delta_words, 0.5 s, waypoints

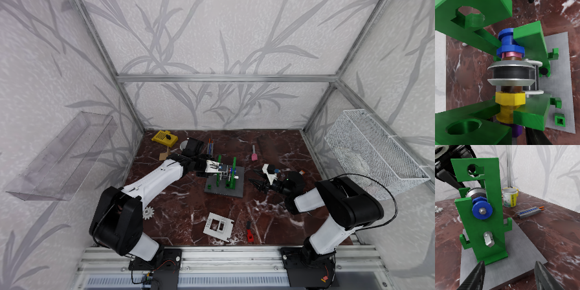R 177 683 373, -85 12 51, 51 3 86, 55. L -10 649 395, 59 74 31, -13 47 -87, 35. Camera 800, 0 77 64, 100 0 0

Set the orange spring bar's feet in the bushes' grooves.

R right 22 down 17 away 36 tipnear 15 cw 15 tipleft 2 close 16 L left 43 up 15 near 14 tipnear 7 ccw 7 tipright 7 open 19
